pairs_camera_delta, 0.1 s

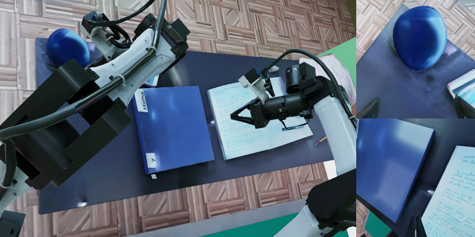R 158 -7 857, -83 16 53, 46 -32 83, 0. L -179 -113 704, -69 -3 72, 58 -62 53, 91. Camera 726, 50 -25 -83

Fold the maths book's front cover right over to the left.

R: position x=-14 y=+8 z=+12 rotation rx=+10.3 ry=-7.4 rz=-5.4 | L: position x=-1 y=-5 z=+0 rotation rx=+0.4 ry=-0.4 rz=+0.6 grip=+1
